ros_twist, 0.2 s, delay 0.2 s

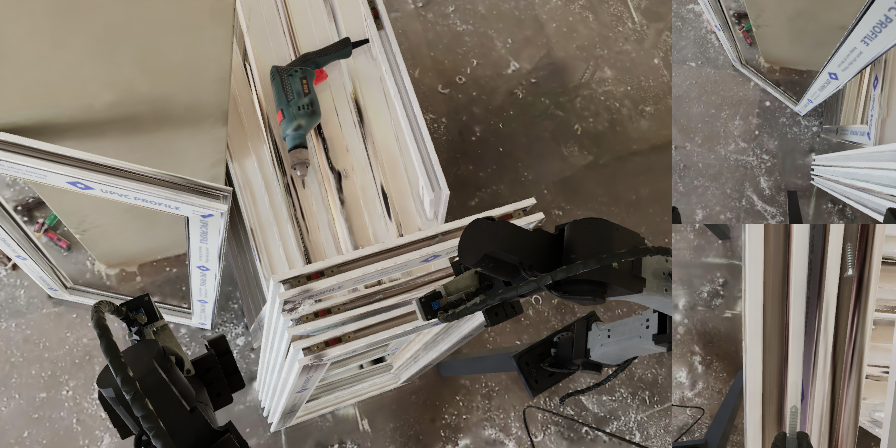R 198 -33 862, 6 25 -97, 100 -9 4, 6. L 276 350 921, 50 -1 -86, 0 -100 1, 93. Camera 225 317 1612, 17 -30 -94, -43 -88 21

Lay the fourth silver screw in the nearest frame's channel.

right_twist: {linear: {x: -0.002, y: 0.001, z: -0.021}, angular: {x: -0.05, y: 0.00, z: 0.02}}
right_gripper: {position: 0.002}
left_twist: {linear: {x: 0.000, y: 0.000, z: 0.000}, angular: {x: 0.00, y: 0.00, z: 0.00}}
left_gripper: {position: 0.093}
